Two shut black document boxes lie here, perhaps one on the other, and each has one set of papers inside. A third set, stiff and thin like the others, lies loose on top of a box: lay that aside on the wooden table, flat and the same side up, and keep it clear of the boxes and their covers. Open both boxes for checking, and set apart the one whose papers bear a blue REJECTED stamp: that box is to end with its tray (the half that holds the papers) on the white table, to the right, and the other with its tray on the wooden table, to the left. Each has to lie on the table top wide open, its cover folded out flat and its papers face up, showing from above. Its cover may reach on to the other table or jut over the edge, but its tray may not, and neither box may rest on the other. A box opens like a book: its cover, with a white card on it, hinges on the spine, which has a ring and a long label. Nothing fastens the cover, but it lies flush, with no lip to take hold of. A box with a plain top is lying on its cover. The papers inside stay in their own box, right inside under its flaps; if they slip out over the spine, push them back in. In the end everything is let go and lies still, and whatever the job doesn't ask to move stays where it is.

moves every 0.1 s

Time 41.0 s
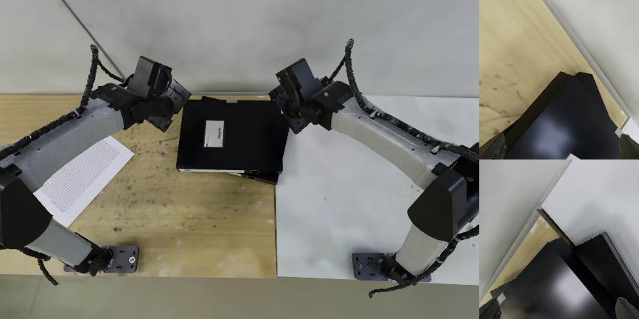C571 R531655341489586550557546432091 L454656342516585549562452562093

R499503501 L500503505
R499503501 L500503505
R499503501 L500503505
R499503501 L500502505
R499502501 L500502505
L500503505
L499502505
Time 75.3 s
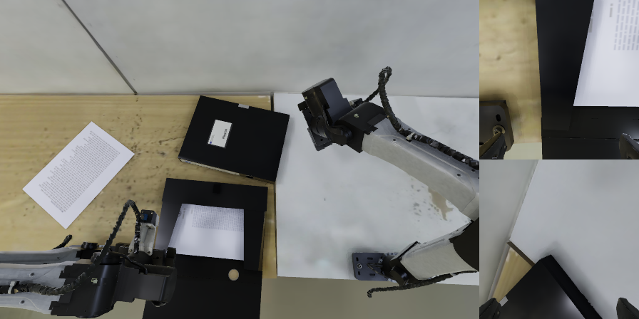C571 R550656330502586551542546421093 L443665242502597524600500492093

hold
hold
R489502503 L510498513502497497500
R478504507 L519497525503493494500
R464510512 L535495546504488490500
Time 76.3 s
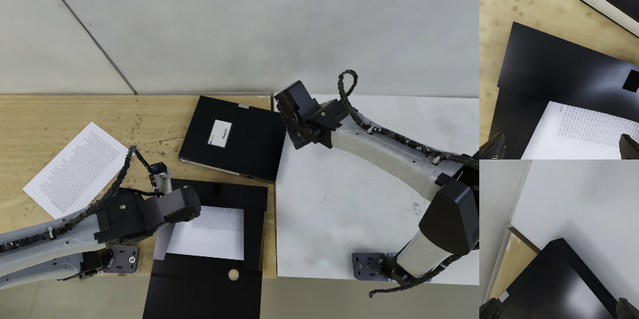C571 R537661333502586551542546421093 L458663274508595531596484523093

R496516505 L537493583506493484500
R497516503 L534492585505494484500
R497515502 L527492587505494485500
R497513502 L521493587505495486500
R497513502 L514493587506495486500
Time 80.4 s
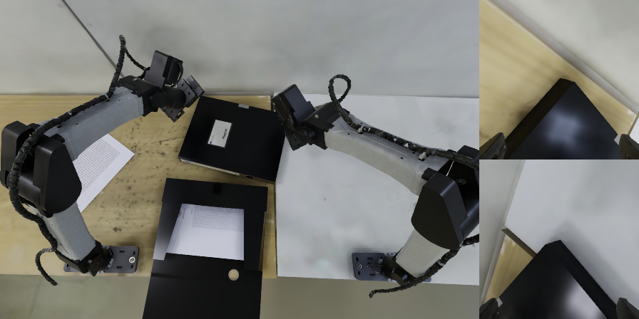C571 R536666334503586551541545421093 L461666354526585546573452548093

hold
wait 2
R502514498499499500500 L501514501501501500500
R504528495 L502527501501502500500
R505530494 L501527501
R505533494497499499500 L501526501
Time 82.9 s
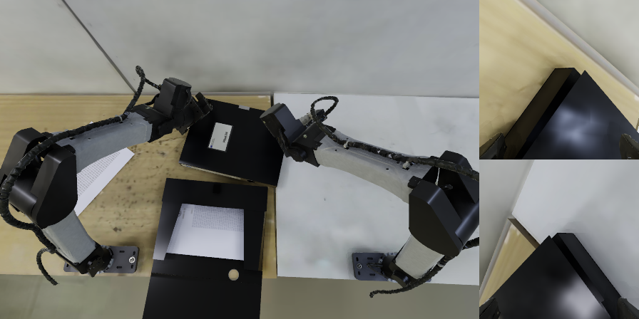C571 R531668331504577564548554431093 L467673346531577556575444535093

R473448493526489506500 L521433491527512484500
R473451494525485506500 L523436492525517484500
R469457494521479508500 L523441493522522485500
R465462494517474509500 L522445492520526486500
R464463493516471508500 L521447490519528487500
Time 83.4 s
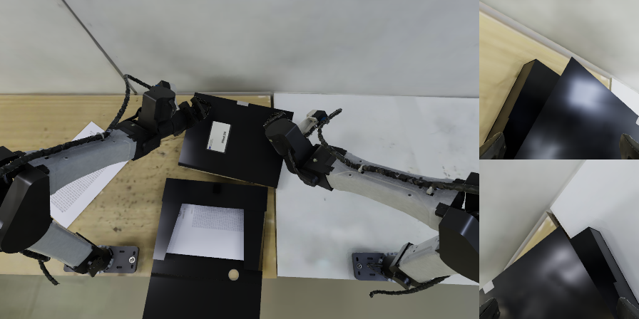C571 R528659327494562578561564453093 L467664342547563562574434511093

R465463491516469508500 L520448487519529488500
R467462490516468507500 L521448484519530489500
R469461491516468506500 L521448482520530490500
R472464491515469504500 L518454480518530492500
R475468490514469503500 L515461476516531494500
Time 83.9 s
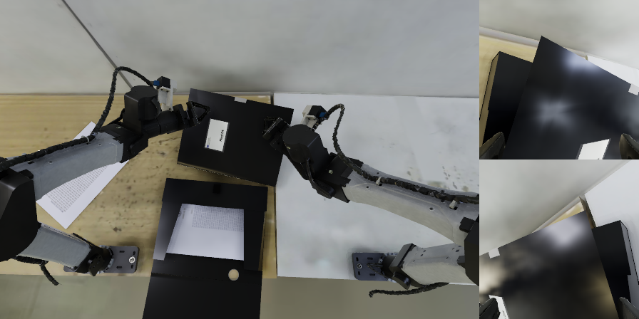C571 R525653323473554580573565480093 L468658338565554554571431483093

R476471487514469501500 L513462476516531496500
R477473484513468500500 L511462476517531497500
R478475482513468498494 L509460477517531498493
R480477480512468498494 L508458479518530498493
R483481479511469496492 L506459480518528498494
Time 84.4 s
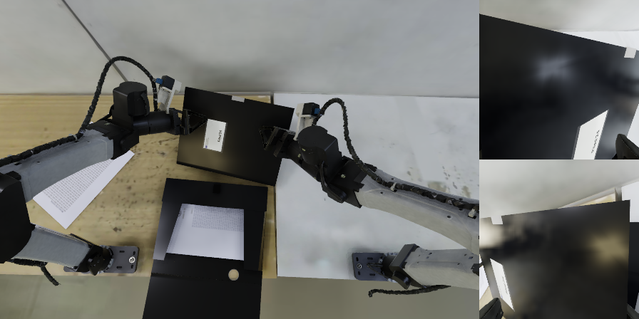C571 R521650318453550572580559511087 L469654332579550537562437453087

R486485477510469495495 L504460481519526497500
R491487477510469495490 L499467478518523497500
R497490477510470494493 L494474478517519496500
R500491477510470494490 L491476480516516496500
R501492476510470494493 L490479479515514496500
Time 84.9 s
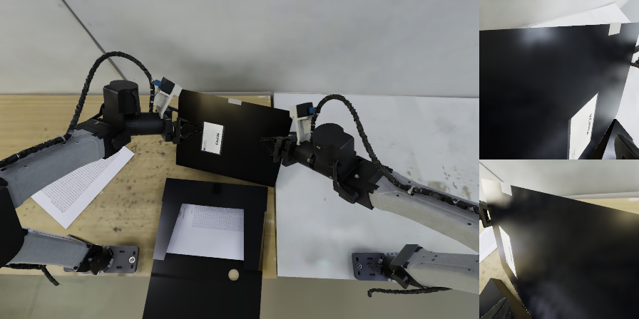C571 R520647312436549560576550541073 L468650326586544525548446431085

R499487477511470495488 L490478481515513496495
R497481478512469496492 L491478481516513496495
R496478477510469496485 L491477480516514496495
R496475477509468497489 L491478478516514497500
R496474477508468497484 L492479476516515497500
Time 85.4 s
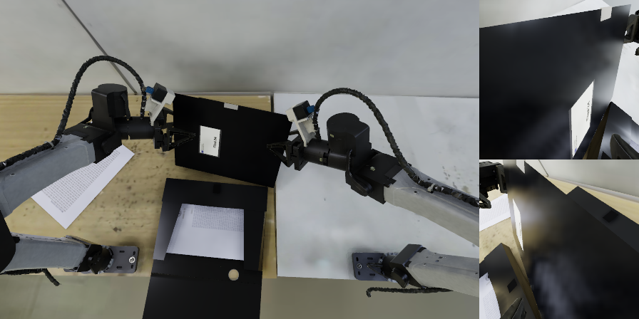C571 R522643307425550543564539567051 L465647321590539519536457417079

R497476476507469498490 L492480476515514497500
R497482477505475499494 L494483480511512497500
R496489478501476498490 L494486482510511497500
R495493480499476497490 L494487483509510498500
R495495484498479498495 L494487485508508498500
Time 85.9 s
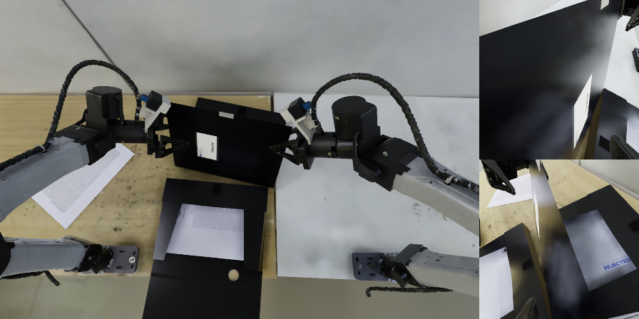C571 R521637304418552526546532583034 L463645316592537512525467409079

R495499485496481498490 L494487486507507498500
R497503483495483498491 L495486487507507498500
R497499484495483498495 L495487487506507498500
R498495485496483499500 L495487488506506498500
R499496488496487500500 L496486490505505498500
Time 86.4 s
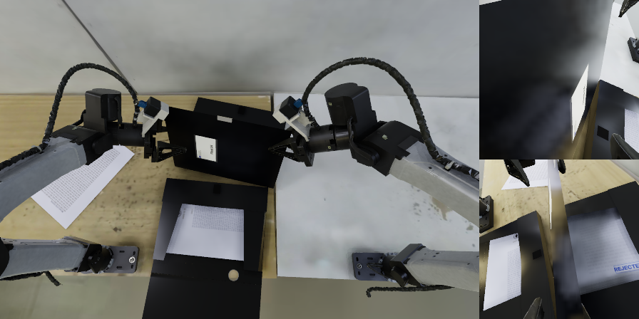C571 R519635301418556512534530589025 L462646313592537508519472406079

R500500489496491501500 L497484493504504497500
R501502490495493502500 L498484494503503497500
R500502492496495502500 L498483496503502497500
R500501493496495503500 L498483497503501497500
R499500495496496503500 L498483497502501497500
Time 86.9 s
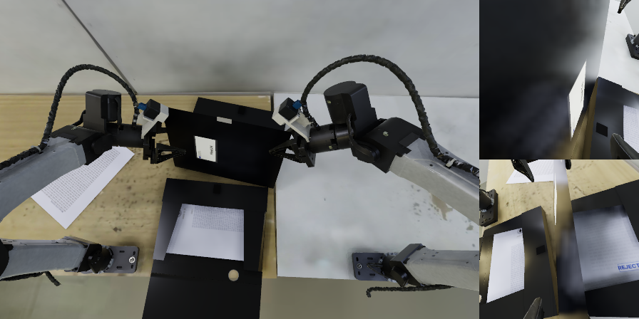C571 R520636300419557509531531590025 L461646312592538507518473405079

R499500495496496503500 L498483497502501497500
R499500495496496503500 L499483497502501497500
R499500495496496503500 L499483498503501497500
R499500495496496503500 L499483498503501497500
R499500496496496503500 L499483498503501497500
R499500496497496503500 L499483498503501497500
R499499496497497503500 L499483498503501497500
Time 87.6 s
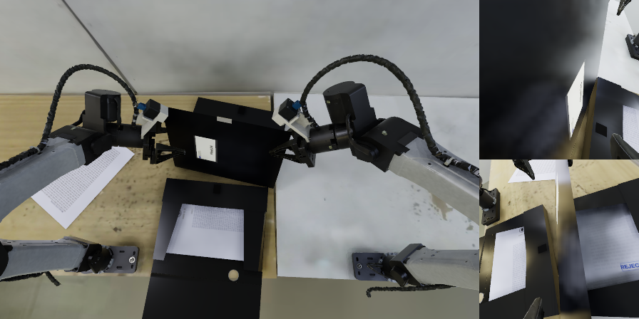C571 R520636300418557507530532590025 L461645312593537507518474405079

R499497496498497503500 L499484498502501497500
R499497497498498503500 L499489499501501497500
R499498497498498503500 L500494500
R499498497498498503500 L500497501
R499498497498498503500 L500498501
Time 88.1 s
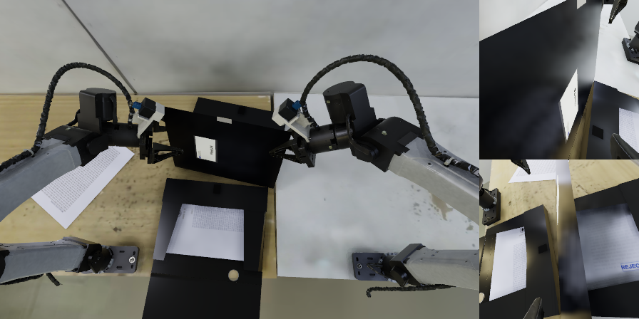C571 R520636300418557507530532590025 L461642312593535507516475405079

R499498497498498503500 L500498501
R499498497498498503500 L500498501
R499498497498498502500 L500498501
R499499498 L500498501
L500498501
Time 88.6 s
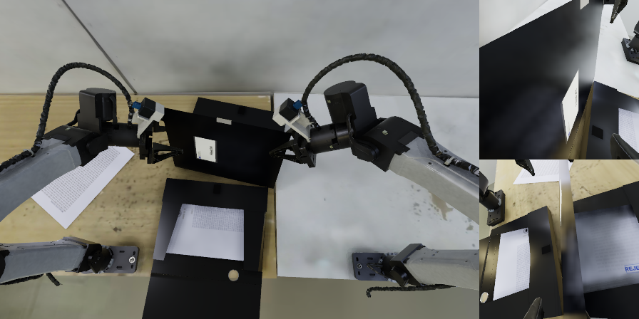C571 R519636299417556505528534590025 L461642311594535507516475405079

L500498501
hold
hold
hold
hold
